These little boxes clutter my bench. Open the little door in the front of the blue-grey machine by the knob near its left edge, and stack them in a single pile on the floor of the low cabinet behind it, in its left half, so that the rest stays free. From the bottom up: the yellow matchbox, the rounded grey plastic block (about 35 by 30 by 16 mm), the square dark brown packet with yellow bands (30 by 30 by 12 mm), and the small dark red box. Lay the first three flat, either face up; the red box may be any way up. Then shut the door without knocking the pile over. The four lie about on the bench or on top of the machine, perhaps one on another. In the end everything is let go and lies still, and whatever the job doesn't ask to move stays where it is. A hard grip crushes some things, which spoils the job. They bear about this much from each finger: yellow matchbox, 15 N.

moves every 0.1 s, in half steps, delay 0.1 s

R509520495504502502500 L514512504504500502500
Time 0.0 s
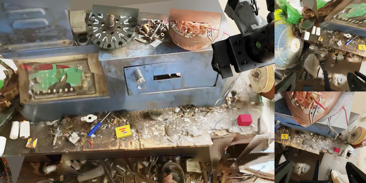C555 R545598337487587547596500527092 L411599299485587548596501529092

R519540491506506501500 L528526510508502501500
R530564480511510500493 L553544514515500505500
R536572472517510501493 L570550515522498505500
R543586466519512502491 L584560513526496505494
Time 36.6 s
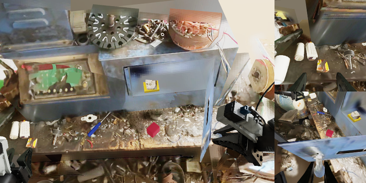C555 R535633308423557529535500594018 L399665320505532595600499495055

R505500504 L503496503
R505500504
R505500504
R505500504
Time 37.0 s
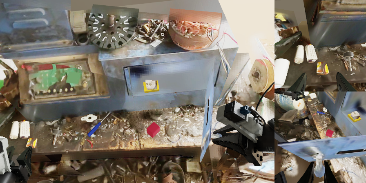C555 R535633308423557529535500594018 L399665321506532595600499494055

R505500504
R505500504
R505500504 L499496502
R505500504 L497496501
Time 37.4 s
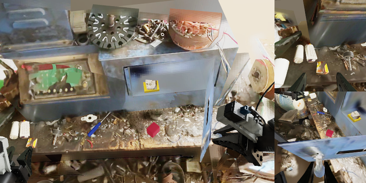C555 R535633308423557529535500594018 L399665321506532594600499494054

R505500504 L497496501
R505500504
R505500504
R505500504 L500510509
R504500506 L502522520
R504500506 L503544532
R505500504 L505570535494496493500
R505500504 L502566531493494491495
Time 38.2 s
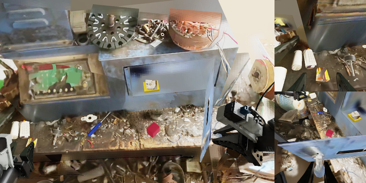C555 R535633308423557529535500594018 L400667326508529595599504490054

R505500504 L498552525493492491495
R505500504 L495534515494490493495
R505500504 L495526507494492493495
R504500506 L494524498494492493495
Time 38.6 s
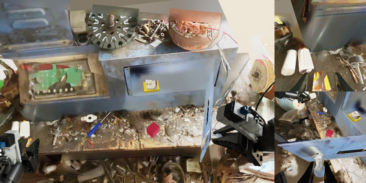C555 R535633308423557529535500594018 L401671330508530595600503491046

R505500504 L495522496494492493495
R505500504 L496524494494494493495
R505500504 L496524494494494493495
R505500504 L498518495496496494495
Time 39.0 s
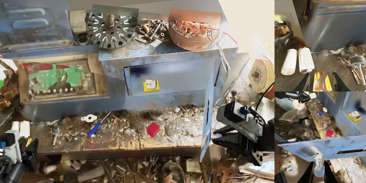C555 R535633308423557529535500594018 L400673330507531595600501492039

R505500504 L497510497497496497495
R504500506 L498504499499498497495
R505500504 L501504498498498499495
R505500504 L501502498500500500495
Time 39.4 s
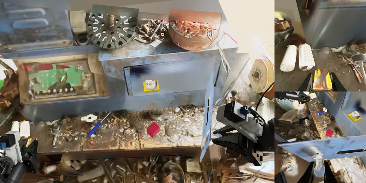C555 R535633308423557529535500594018 L400674330506532595600500494032

R505500504
R505500504
R505500504
R505500504
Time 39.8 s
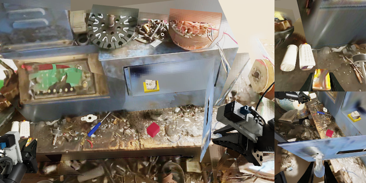C555 R535633308423557529535500594018 L400674330506531595600500494029

R504500506 L503480499500500500495
R504500506 L503458499500500500495
R505500504 L530438500502500501495
R505500504 L557420505507498503495
R505500504 L600428506508498501495
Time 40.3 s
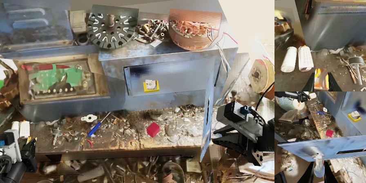C555 R535633308423557529535500594018 L404668330507532595600500493024

R505500504 L621442507506492501495
R505500504 L633450505507488499495
R505500504 L628450506507482499508
R505500504 L618450504507476499500
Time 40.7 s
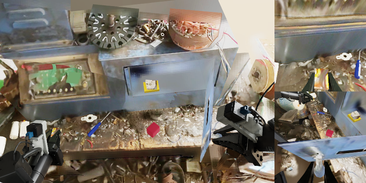C555 R535633308423557529535500594018 L432661332512529595599501487024

R505500504 L611448505510474498500
R504500506 L607450505510470498500
R505500504 L606454502509468500500
R505500504 L605446509512468498500
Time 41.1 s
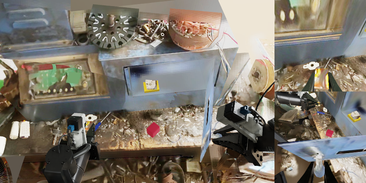C555 R535633308423557529535500594018 L459657332512529595599501487024

R505500504 L607428520519468497500
R505500504 L610420522519468495500
R504500506 L614428519518468495500
R505500504 L606440518515470496500
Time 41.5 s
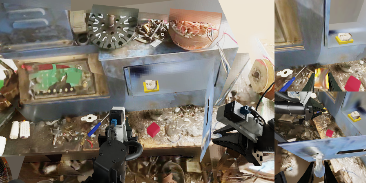C555 R535633308423557529535500594018 L485648334507523597600502492024

R505500504 L597452518512472497500
R505500504 L568460538510476498500
R504500506 L547464558510478498500
R505500504 L518474560507484499500
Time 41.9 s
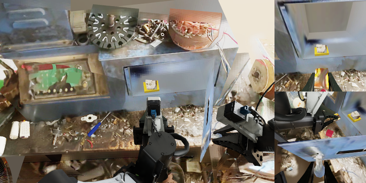C555 R535633308423557529535500594018 L502642339500518598600502500024

R505500504 L499484552504488500500
R504500506 L487488536502492501500
R504500506 L486490522502494501500
R505500504 L492490514
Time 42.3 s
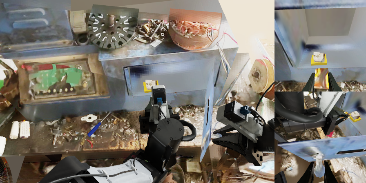C555 R535633308423557529535500594018 L503642344496517598600501503024

R505500504 L495490511
R505500504 L495490511
R505500504 L495490511
R504500506 L496492509
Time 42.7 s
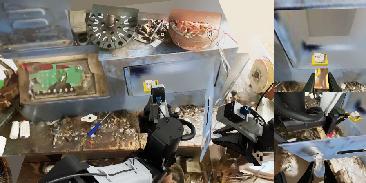C555 R535633308423557529535500594018 L502641345496517599600501504024

R504500506 L498496506
R505500504
R505500504
R505500504
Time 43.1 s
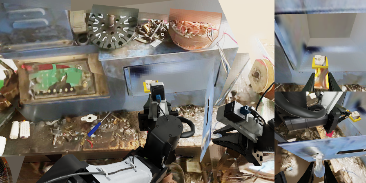C555 R535633308423557529535500594018 L502641346496516599600501504024

R505500504
R505500504
R505500504 L498500514
R504500506 L495502531
R504500506 L494504550
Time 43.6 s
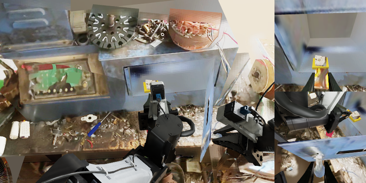C555 R535633308423557529535500594018 L501640348494516599600501506024

R505500504 L496506559
R505500504 L501506557
R504500506 L504504552
R504500506 L507504538
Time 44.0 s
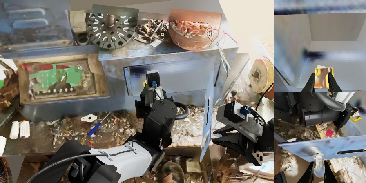C555 R535633308423557529535500594018 L499641358492516598600502508024

R505500504 L509504530
R505500504 L509508515
R505500504 L508510506
R504500506 L506508501
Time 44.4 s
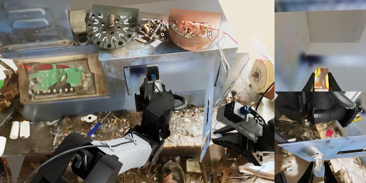C555 R535633308423557529535500594018 L499643362493516598600502507024

R505500504 L506504501
R505500504 L504500500501502498537
R504500506 L504502500501502498537
R504500506 L504500500501502498518
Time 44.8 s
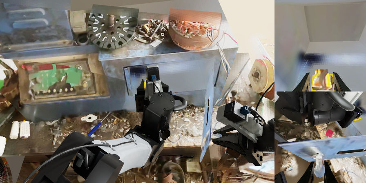C555 R535633308423557529535500594018 L500643362493517598600502506060

R505500504 L504500500
R505500504 L504500500
R505500504 L504500500
R504500506 L504500500
R504500506
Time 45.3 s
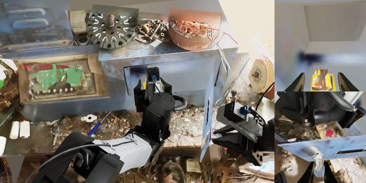C555 R535633308423557529535500594018 L500643362494517598600502506060

R505500504
R505500504
R504500506
R505500504
R505500504
R505500504
R504500506
R504500506 L505494489
R505500504 L509488475
R505500504 L509486454
R504500506 L507484433
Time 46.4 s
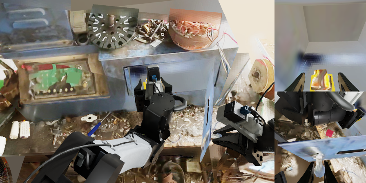C555 R535633308423557529535500594018 L501644361495517598600502505060

R504500506 L501480398501502498500
R504500506 L492470374503506497500
R505500504 L476480385502526496496
R505500504 L466496407496544498500
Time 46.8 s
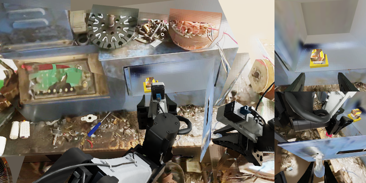C555 R535633308423557529535500594018 L502644343502518598600503498059

R504500506 L465514430493558501495
R504500506 L472522444492566503500
R505500504 L486522446491572505495
R505500504 L496522444491576505495
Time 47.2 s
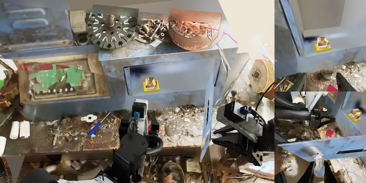C555 R535633308423557529535500594018 L492650335530525592595501469051

R504500506 L502518440494576504495
R504500506 L503518438497578503500
R505500504 L516532448499572502500
R505500504 L527542457500566500500
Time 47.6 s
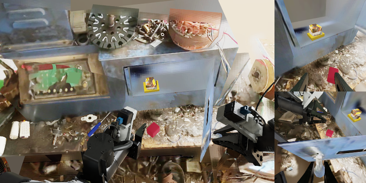C555 R535633308423557529535500594018 L489653331553527580583500445048

R504500506 L538556468497548503500
R504500506 L536550483497532503500
R504500506 L528514497504518502500
R505500504 L516498498506510501500
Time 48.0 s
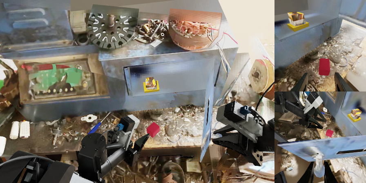C555 R535633308423557529535500594018 L493662329567530568572498430048

R505500504 L511492496506506501500
R504500506 L509496495504506502500
R504500506 L507498494
R505500504 L506496496
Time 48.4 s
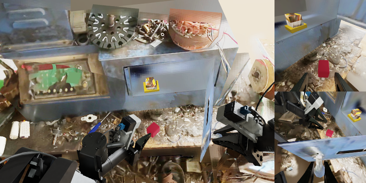C555 R535633308423557529535500594018 L493662329568529568571499429048

R505500504 L503496497
R504500506 L503496499
R504500506 L503496499
R505500504 L502496501
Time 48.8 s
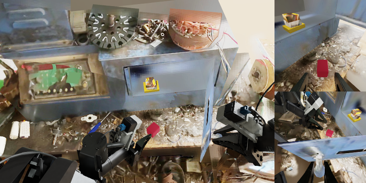C555 R535633308423557529535500594018 L494662328569529567570500428048

R505500504 L500496500
R504500506 L500494500
R504500506 L500496500
R505500504 L500494500
R505500504 L500494500
R504500506 L500494500
R504500506 L508506508
R505500504 L516518513
R505500504 L527538523
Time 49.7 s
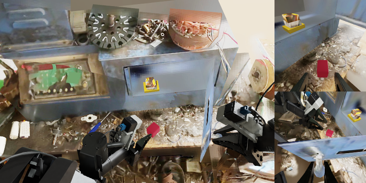C555 R535633308423557529535500594018 L495660330569526567569501428048

R504500506 L533566525493498501500
R504500506 L525564522490496502500
R505500504 L517548521493494501500
R505500504 L508532517496494500495
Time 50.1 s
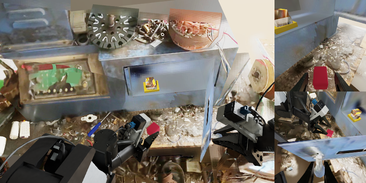C555 R535633308423557529535500594018 L500667333570527566568502427048

R504500506 L502528510494494499495
R504500506 L497528503493494501495
R505500504 L497524501494494499495
R505500504 L497524501494494499495
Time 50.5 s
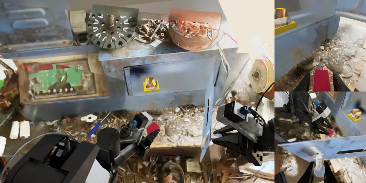C555 R535633308423557529535500594018 L501667334570526566568502427040

R504500506 L498526499491494500495
R504500506 L496526498491494500495
R505500504 L496520498494496499495
R505500504 L496514500496498500495
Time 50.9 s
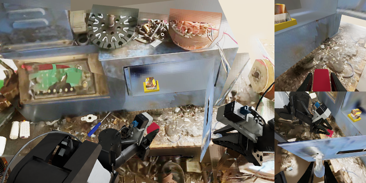C555 R535633308423557529535500594018 L501669334569528567570501428033

R504500506 L498506499498498499495
R504500506 L500502500500500500495
R504500506
R504500506
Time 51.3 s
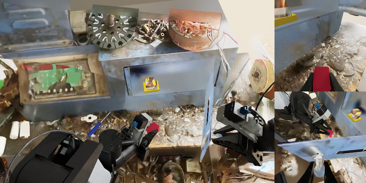C555 R535633308423557529535500594018 L500670334568528567570500429028

R505500504
R505500504
R504500506 L500482500500500500495
R504500506 L500464500500500500508
R505500504 L501430498503486499500
R504500506 L502400496508472497500
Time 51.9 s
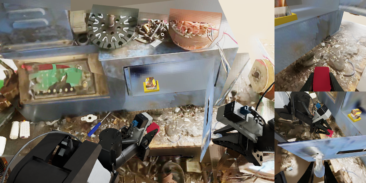C555 R535633308423557529535500594018 L501669334567532567571499430028

R504500506 L502388496513456495500
R505500504 L493400497513444495500
R505500504 L481422498511436496500
R504500506 L471428501509430495500
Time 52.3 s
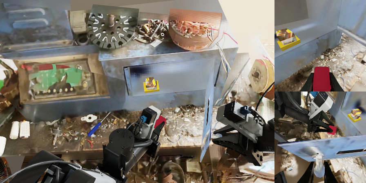C555 R535633308423557529535500594018 L506654332554526580582502443028

R504500506 L464424502511426494500
R504500506 L465412506514424493500
R505500504 L467398512519422491500
R505500504 L468384514523422488500
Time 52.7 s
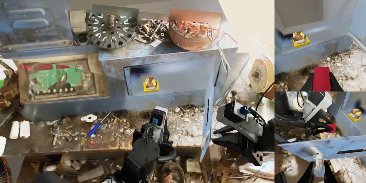C555 R535633308423557529535500594018 L506648331527526593596506471028

R504500506 L463394534521430487500
R504500506 L461408555519440486500
R505500504 L464434557516460489500
R504500506 L468470549507476494500
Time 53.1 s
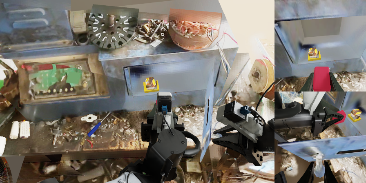C555 R535633308423557529535500594018 L506634338502515599600501498028

R504500506 L469496530502486501500
R505500504 L479494517500490500500
R505500504 L490490509503494499500
R504500506 L490486509503494499500
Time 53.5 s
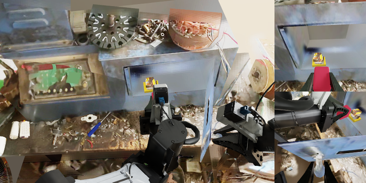C555 R535633308423557529535500594018 L503635340497516599600503503028

R504500506 L491488507
R505500504 L491486507
R504500506 L491490507
R504500506 L491492505
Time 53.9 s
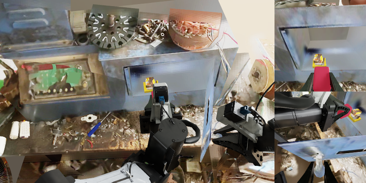C555 R535633308423557529535500594018 L503634341496515599600502504028

R505500504 L495494502
R505500504 L497496501
R504500506 L500496500
R504500506 L500496500
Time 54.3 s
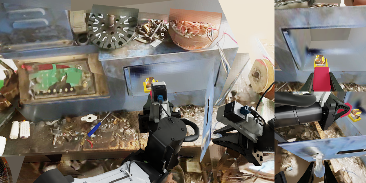C555 R535633308423557529535500594018 L502634342494515599600502505028

R504500506 L500496500
R504500506
R505500504
R505500504
R504500506
R504500506
R505500504
R504500506 L498498519
R504500506 L495498537
R505500504 L493504560
R504500506 L499522572497504503500
R504500506 L504534571493508506500
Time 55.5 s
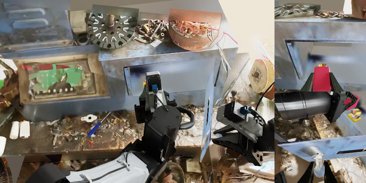C555 R535633308423557529535500594018 L499630352491512599600498509028

R504500506 L507534569493510506500
R504500506 L512530553495510507500
R504500506 L515528541495510507500
R504500506 L516534522495508507500
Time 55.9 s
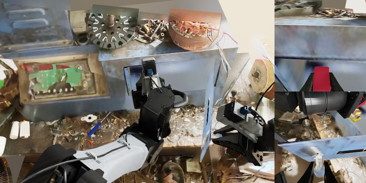C555 R535633308423557529535500594018 L498632360492513599600498508028

R504500506 L515536511495508507500
R505500504 L512534503495506507500
R504500506 L510528502495506507500
R504500506 L508526501498506506530
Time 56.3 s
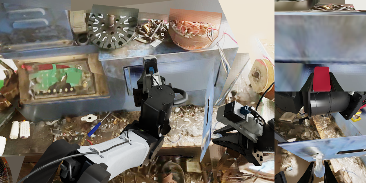C555 R535633308423557529535500594018 L499633361492514599600499508028

R504500506 L508526501498506506530
R504500506 L508530501495504507515
R504500506 L508534501492504508500
R504500506 L506528501495504507500
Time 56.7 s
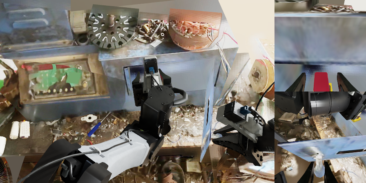C555 R535633308423557529535500594018 L499634361493514599600499507057

R504500506 L506520501496504505500
R504500506 L506518501497504503500
R505500504 L504516500
R504500506 L503510499
